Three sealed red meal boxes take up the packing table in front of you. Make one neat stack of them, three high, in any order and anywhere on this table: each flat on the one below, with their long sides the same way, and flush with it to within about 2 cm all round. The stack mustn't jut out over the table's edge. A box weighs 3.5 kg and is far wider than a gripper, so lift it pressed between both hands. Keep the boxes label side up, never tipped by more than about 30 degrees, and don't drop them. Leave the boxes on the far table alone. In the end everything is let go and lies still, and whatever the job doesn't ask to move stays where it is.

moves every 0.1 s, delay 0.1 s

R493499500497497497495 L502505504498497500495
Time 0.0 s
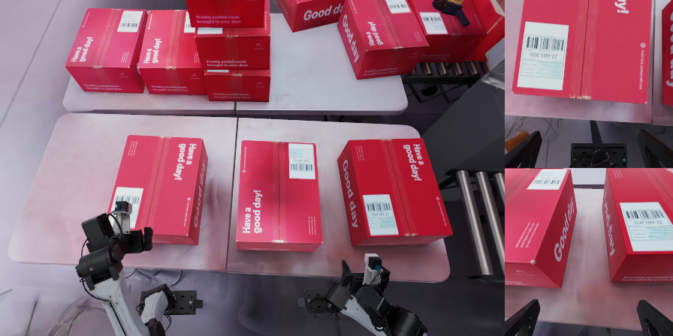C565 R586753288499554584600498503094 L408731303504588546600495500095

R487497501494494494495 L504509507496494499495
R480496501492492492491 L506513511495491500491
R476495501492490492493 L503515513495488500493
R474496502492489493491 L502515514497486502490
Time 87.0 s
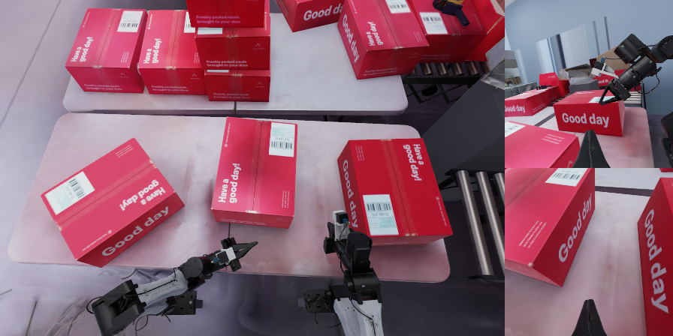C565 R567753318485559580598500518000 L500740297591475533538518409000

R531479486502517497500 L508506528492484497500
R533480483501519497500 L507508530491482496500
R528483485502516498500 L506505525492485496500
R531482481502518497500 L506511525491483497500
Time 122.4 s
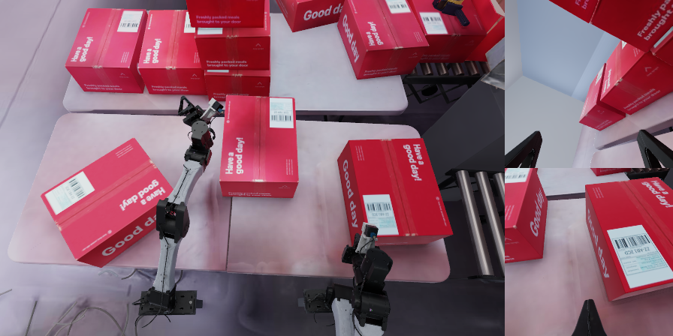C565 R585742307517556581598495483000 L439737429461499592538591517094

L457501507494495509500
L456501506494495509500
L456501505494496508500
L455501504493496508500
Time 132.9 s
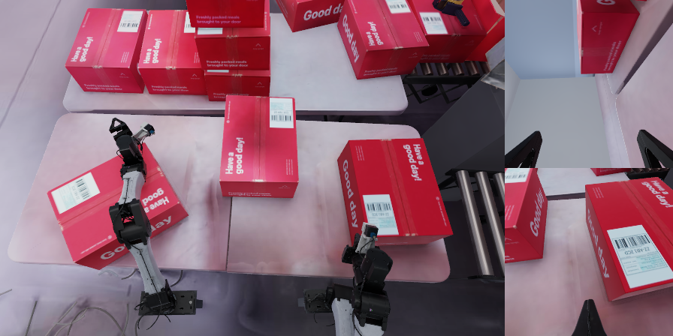C565 R585742307517556581598495483000 L366761416446518582510598485094

L526518486488504496500
L526518486488505497500
L526520486487505496500
L526520486487505497500
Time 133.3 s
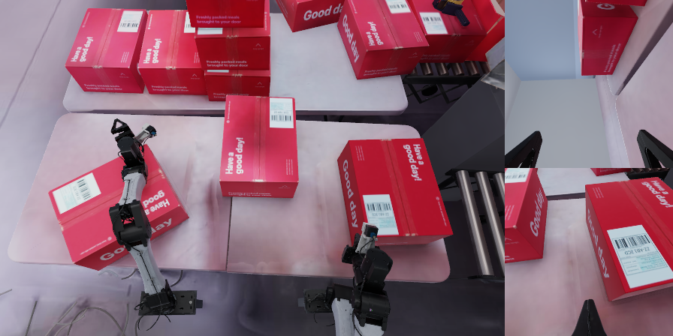C565 R585742307517556581598495483000 L369760414448517583509598485094

L526521486487505496500
L526521486487505497500
L526523485486505497500
L525523485486505497500
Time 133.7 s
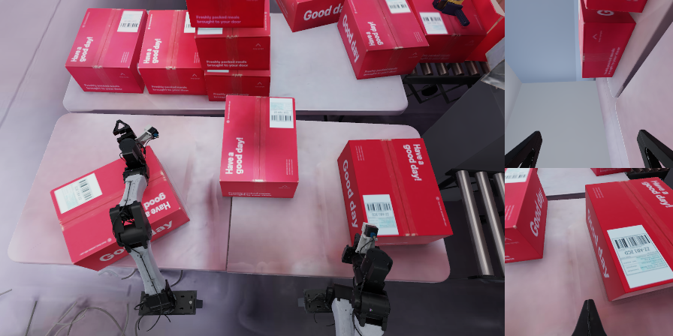C565 R585742307517556581598495483000 L371760413449517585509599486094

L525524485486505496500
L525525485486505496500
L525526485486505496500
L525526484486505496500
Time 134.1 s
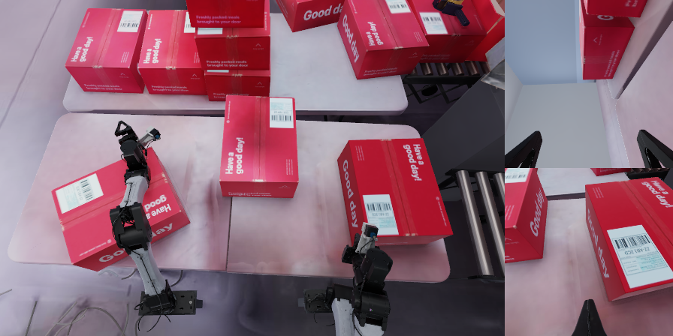C565 R585742307517556581598495483000 L374759411451516586508599486094

L526527484485505496500
L526528484485505497500
L526529484485505497500
L526529484485506497500
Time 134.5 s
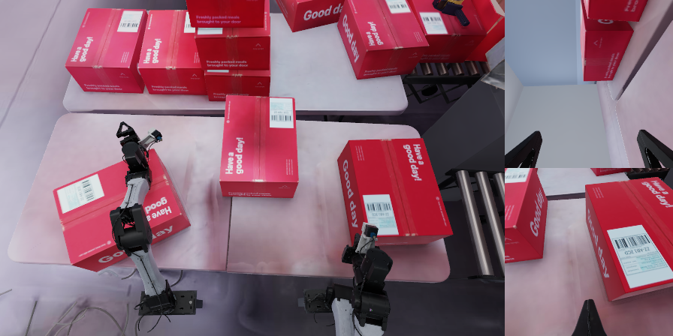C565 R585742307517556581598495483000 L376758410452516586508599486094

L526530484484506496500
L527531484484506496500
L527532483484506496500
L528532483484506496500
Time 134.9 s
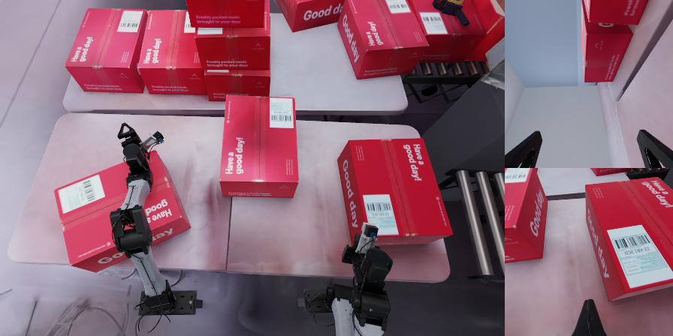C565 R585742307517556581598495483000 L378758408454515587508599487094

L528532483484507497500
L527533483484507497500
L527534483483507497500
L526534483483506497500
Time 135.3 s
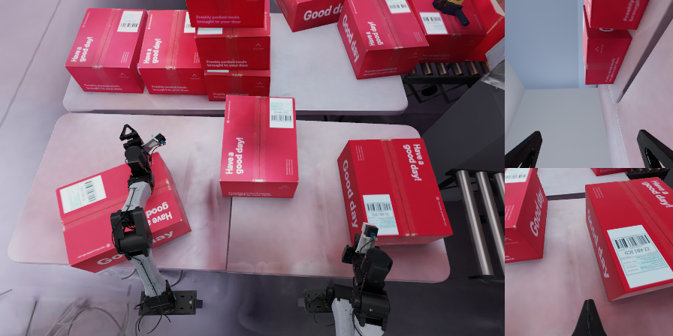C565 R585742307517556581598495483000 L381757406455514588507599488094

L525535483483506497500
L525536482483506496500
L525537482483506496500
L525537481483506497500
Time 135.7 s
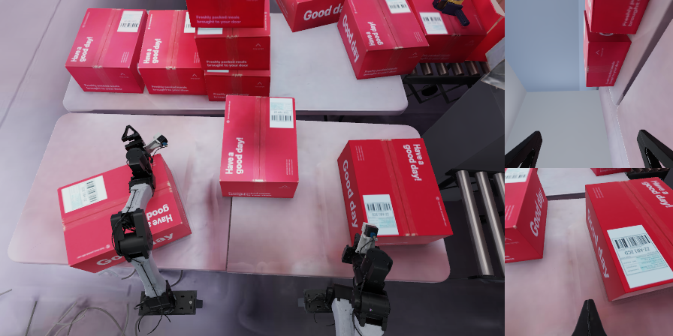C565 R585742307517556581598495483000 L383757405458514589507599488094

L500500500500500500500
L500500500
L500502501
L501503500
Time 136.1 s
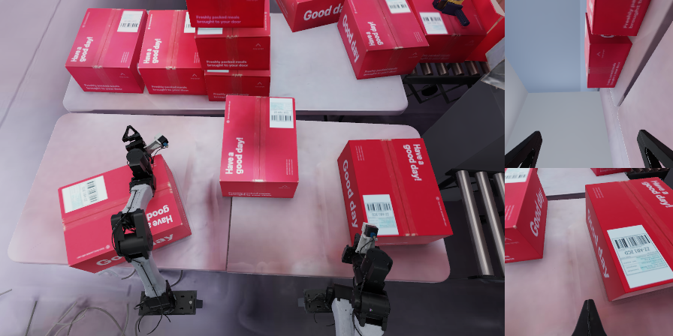C565 R585742307517556581598495483000 L384756405458513590506599489094

L502504500
L502505500
L502505500
L502508501496500499500
L503510502495501498500
L505513503494501498500
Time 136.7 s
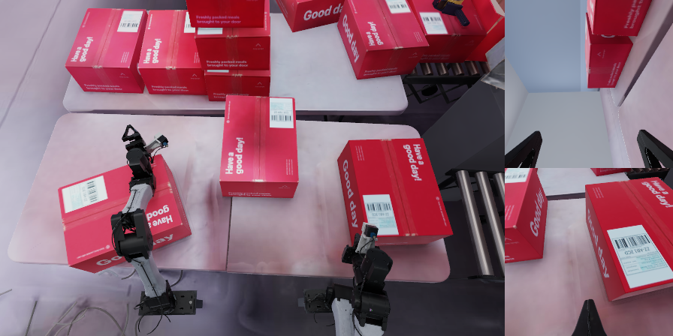C565 R585742307517556581598495483000 L384756405458513590506599489094

L506514503493501498500
L507515503492501498500
L509515503492501498500
L509515503492502498500
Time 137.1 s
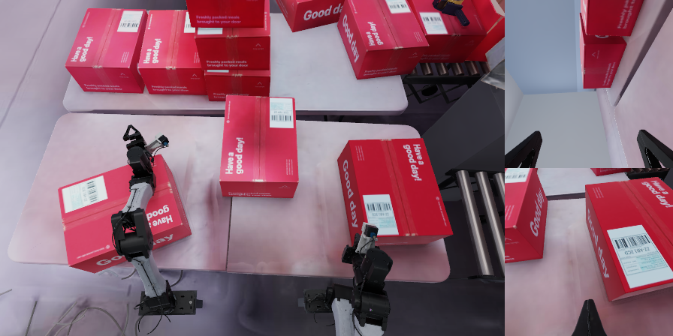C565 R585742307517556581598495483000 L384758406459517589507598484094

L509516503492501498500
L508516502492501498500
L509517502492501498500
L510516502492502498500
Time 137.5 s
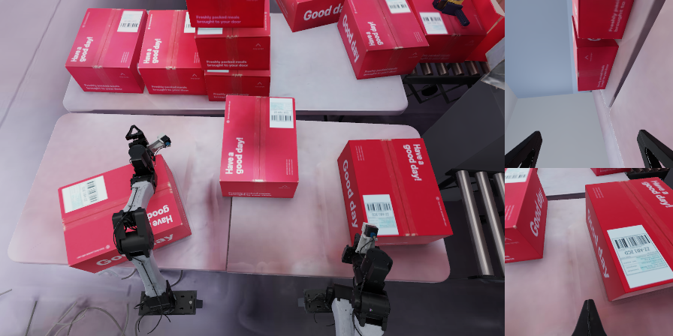C565 R585742307517556581598495483000 L386761407460523589508597479094

L509516502492502499500
L509515501492501499500
L509515501492501499500
L510513498494502499500
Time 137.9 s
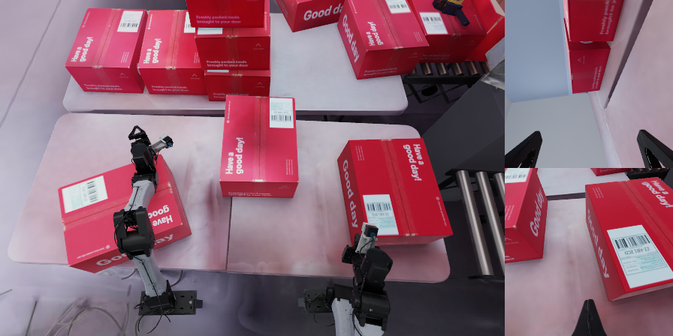C565 R585742307517556581598495483000 L387764408461528588508596474094

L511510496495502499500
L511509493496502499500
L514509491496503499500
L515510489496503499500
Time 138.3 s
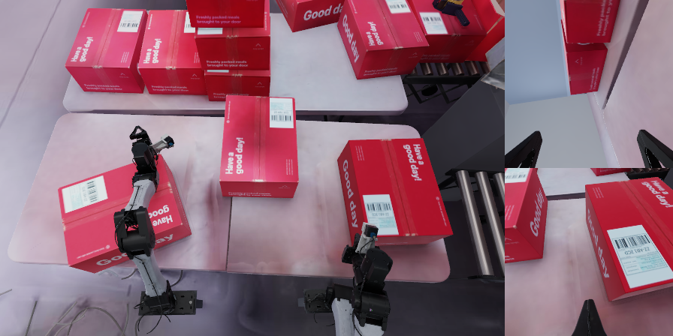C565 R585742307517556581598495483000 L388764408461528588508596473094

L518510487495504499500
L520512485494505499500
L522514483492505498500
L524515481491505498500
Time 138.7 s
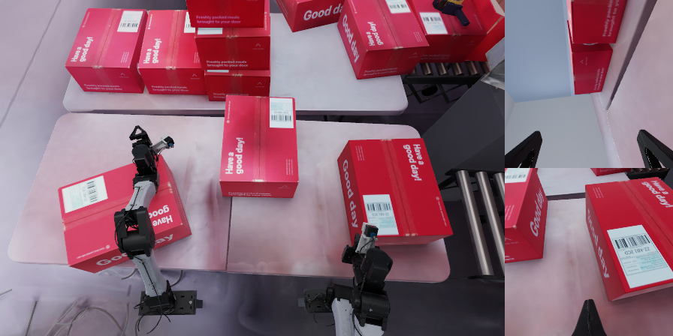C565 R585742307517556581598495483000 L388763408462524589507597477094

L523517480490505498500
L522517480489505498500
L521518479489505497500
L520519479489504497500
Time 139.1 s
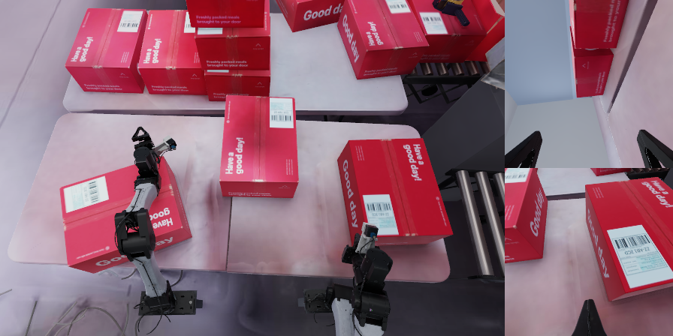C565 R585742307517556581598495483000 L391763406465523591506597478094

L520519478489504497500
L518520478489504498500
L517520477489504498500
L517520477488504498500
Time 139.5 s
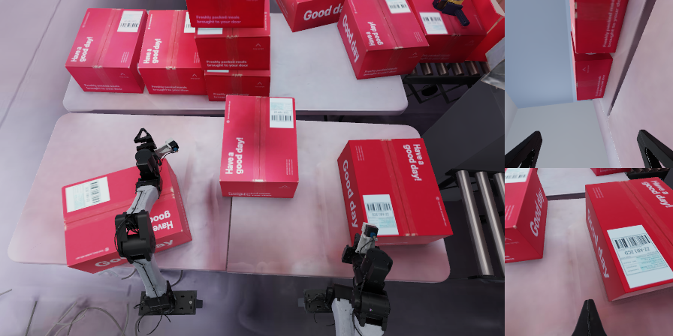C565 R585742307517556581598495483000 L394762405467522592506597478094

L500500500500500500500
L500500500500500500500
L497500503
L501503500
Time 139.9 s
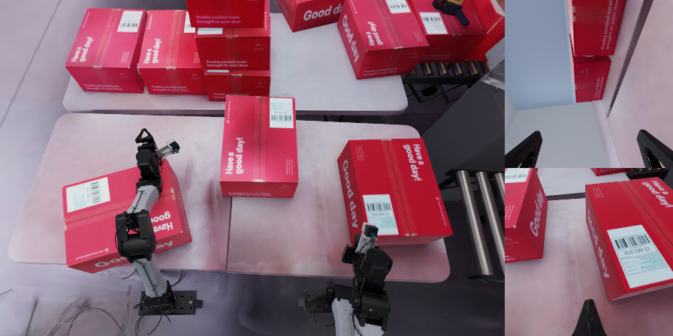C565 R585742307517556581598495483000 L395763405468523592505597477094

L501503499
L500502499
L500502499
L502502499498499499500
L504503499497499499500
L506504499496499499500
L507505499495499499500
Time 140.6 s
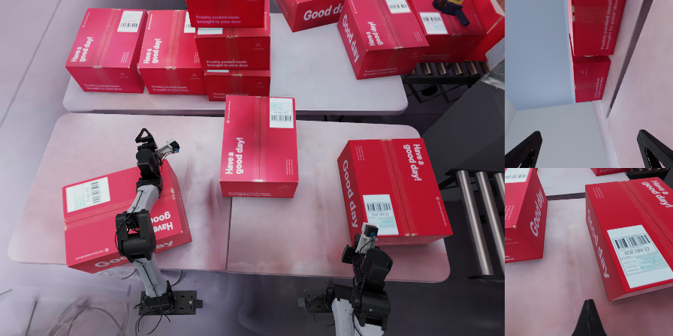C565 R585742307517556581598495483000 L395764405468524592505597477094

L510506499495499499500
L510506499495499499500
L510506499495499499500
L509505498495499499500
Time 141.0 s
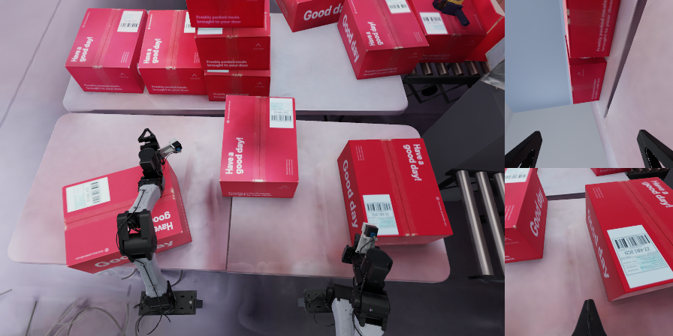C565 R585742307517556581598495483000 L397765405468527591505596473094

L508504496496499499500
L508503493497500499500
L509503491497501499500
L511504489497501499500
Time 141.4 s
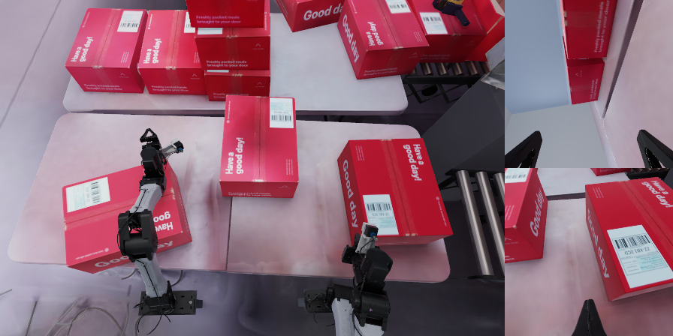C565 R585742307517556581598495483000 L399765405468528590505596472094

L513504487497502499500
L514504485497502499500
L515505484496503499500
L517507482494503499500
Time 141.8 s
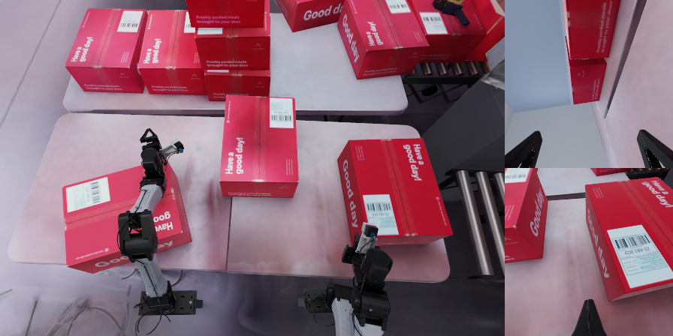C565 R585742307517556581598495483000 L399764405468526591505597474094

L518509480493504499500
L519510479492504498500
L518510478492504498500
L516511478492503498500
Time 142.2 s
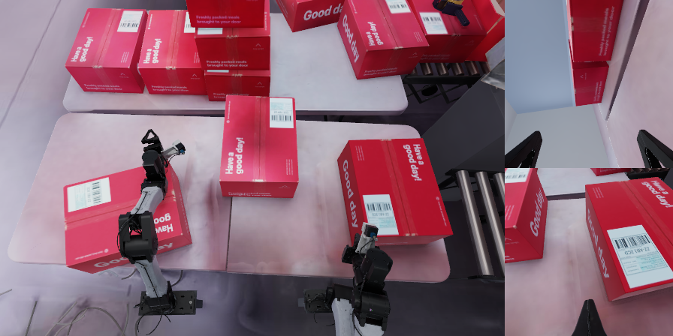C565 R585742307517556581598495483000 L401764403470524592504597476094

L516512478492503498500
L515513477491503498500
L514513477491503499500
L514514477491503499500
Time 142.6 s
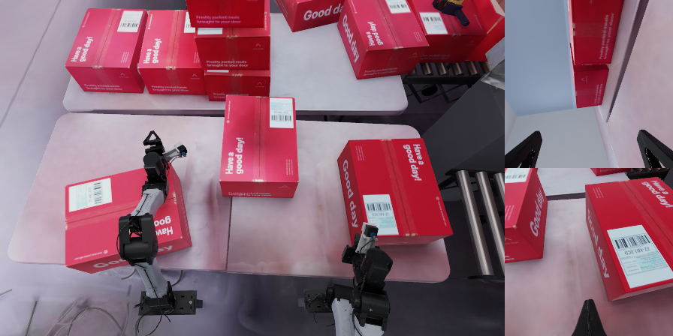C565 R585742307517556581598495483000 L404763401473523593504597477094

L514514476491503499500
L513515476490503499500
L513516476490503499500
L513517476490503498500
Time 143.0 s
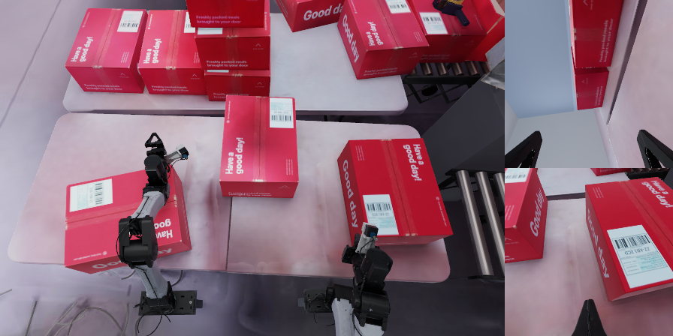C565 R585742307517556581598495483000 L406763399475523594503597477094

L513517476490503498500
L513517475490503499500
L512518475490503499500
L512518475490503499500
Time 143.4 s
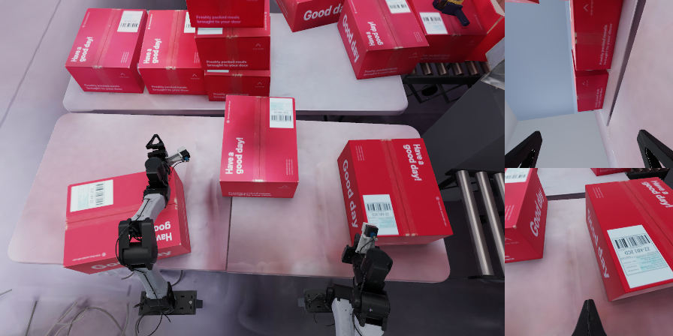C565 R585742307517556581598495483000 L408762397477523595503597477094

L511519475489503499500
L511519475489503499500
L511520475489503499500
L511520474489503499500
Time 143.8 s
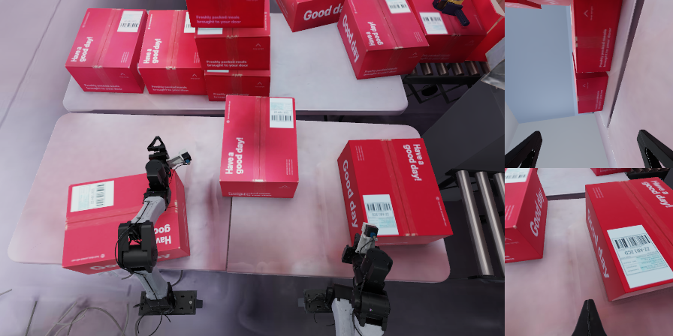C565 R585742307517556581598495483000 L410762395479522595502597478094

L511520474489503499500
L512521474489503499500
L510521477489502499500
L510521477489502499500
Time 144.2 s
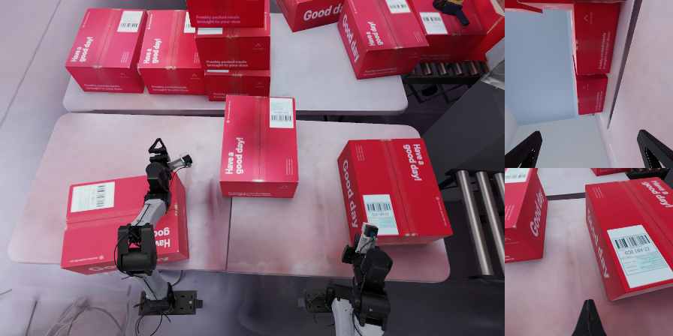C565 R585742307517556581598495483000 L411762392481522596502597478094

L510521476489502499500
L509522477489502499500
L508522478489502499500
L506522481489502499500
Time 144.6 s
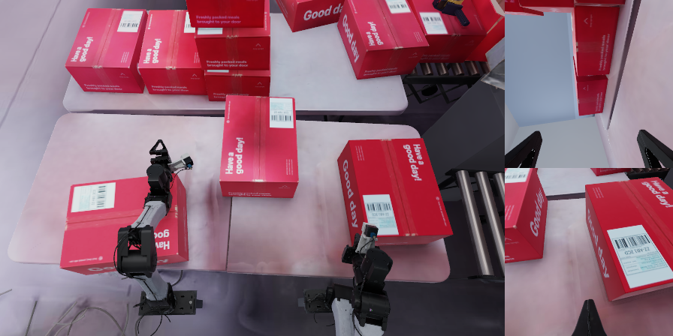C565 R585742307517556581598495483000 L412761391482522596502597478094

L506522481489501499500
L506522481489501499500
L506522481489501499500
L505522481489501499500
L505522481489501499500
L505522481489501499500
L505519488490501499500
L503516494491501499500
L502513500493501499500
L501510505494502499500
L501504509496502499500
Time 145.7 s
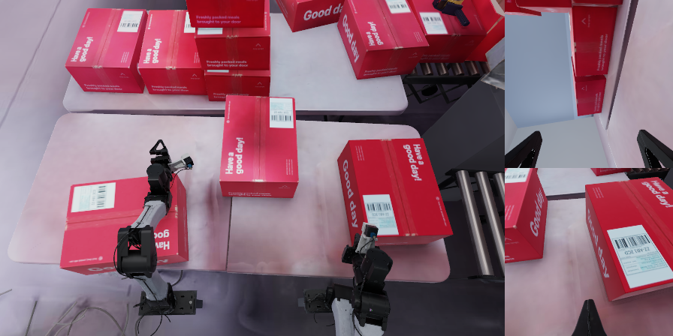C565 R585742307517556581598495483000 L412762391482524595502597476094

L501497512498502500500
L502488509
L501484507500501500500
L500481504
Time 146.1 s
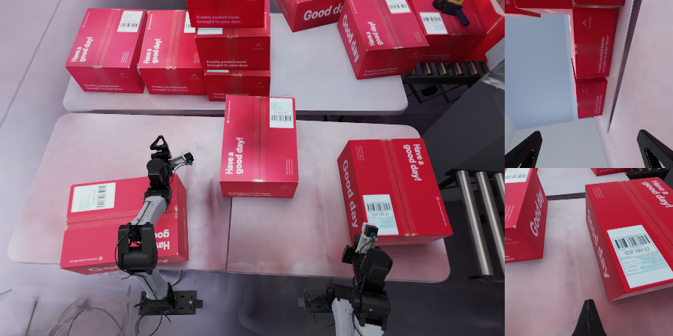C565 R585742307517556581598495483000 L413760395483524596501597476094

L499479501
L492478499497498499500
L485476496498496499500
L471476494498492499500
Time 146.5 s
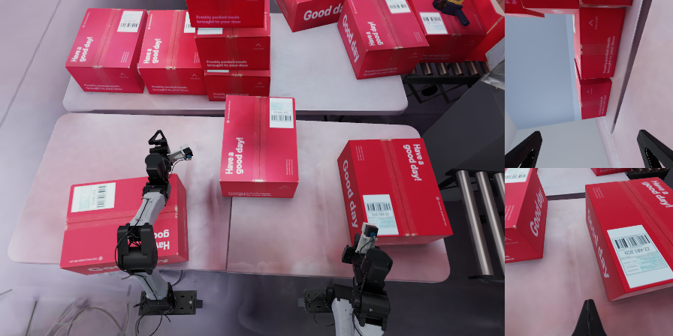C565 R585742307517556581598495483000 L412755398482524595501597476094

L460476491499488498500
L465479491500489498500
L463481489501487498500
L461484488501487498500
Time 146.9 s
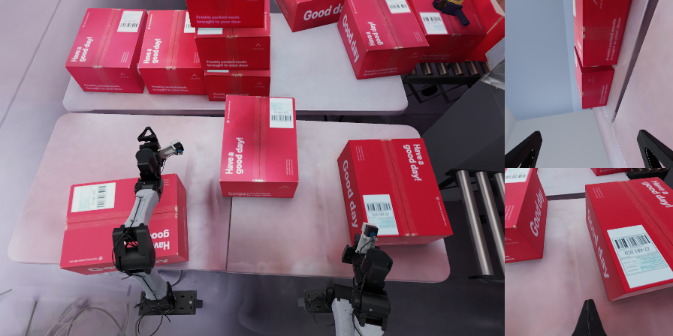C565 R585742307517556581598495483000 L402751398474525593504597475094

L457484488501485497500
L452483486502484497500
L451486485502483497500
L451491485501483497500
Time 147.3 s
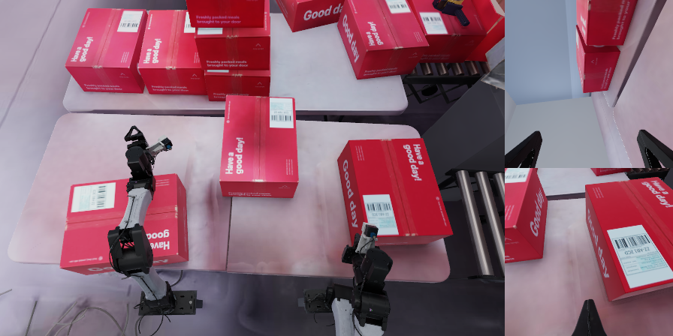C565 R585742307517556581598495483000 L390747397463524590508597477094

L465495488500487497500
L465497487499487497500
L463500486499487497500
L456501484499485497500
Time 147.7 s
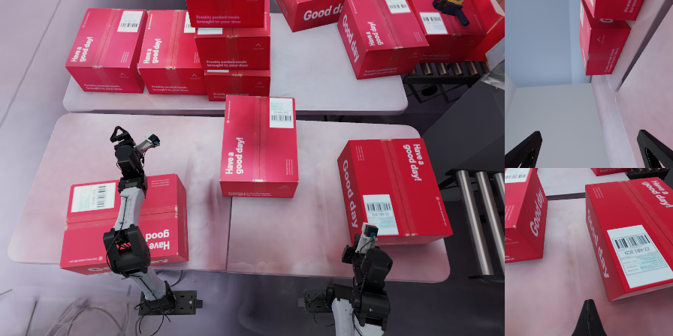C565 R585742307517556581598495483000 L379744395452523585511597480094

L464502486499487497500
L465501484499487497500
L465500483500487497500
L459498480500485497500
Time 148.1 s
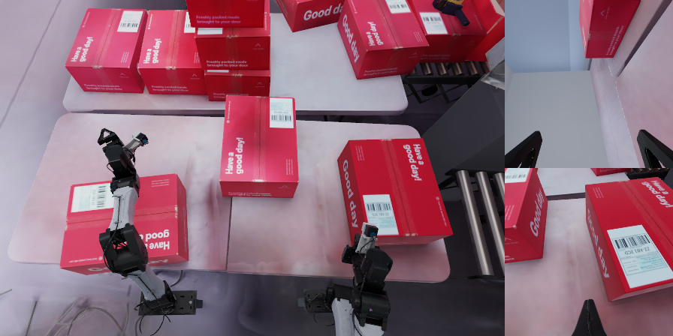C565 R585742307517556581598495483000 L368743392442524578515597482094

L466499482500487498500
L465500480500486498500
L466500479500486498500
L461499477501485497500
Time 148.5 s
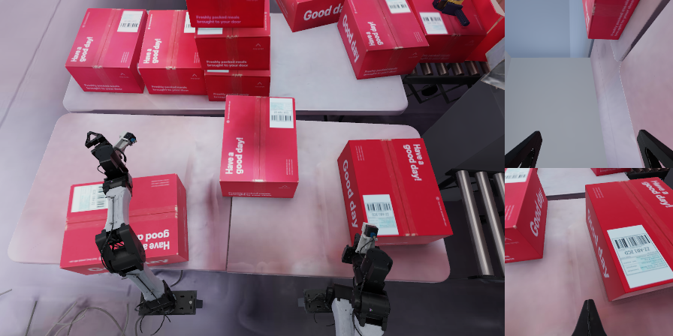C565 R585742307517556581598495483000 L357742389433523571517597485094

L467499480501487498500
L467499477501487498500
L467499476500486498500
L463499473500485497500
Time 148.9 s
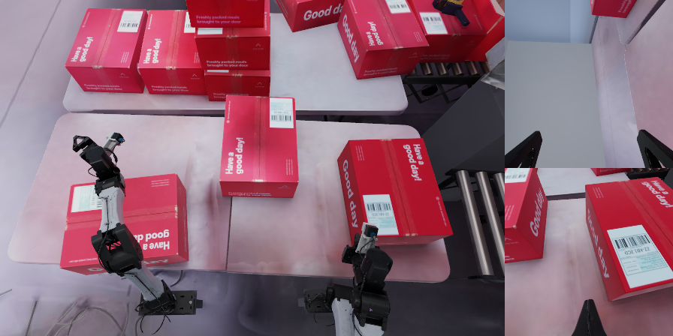C565 R585742307517556581598495483000 L347741384425522562519597488094

L470499477500487498500
L470501474500486498500
L471503473500486498500
L468503471500485498500
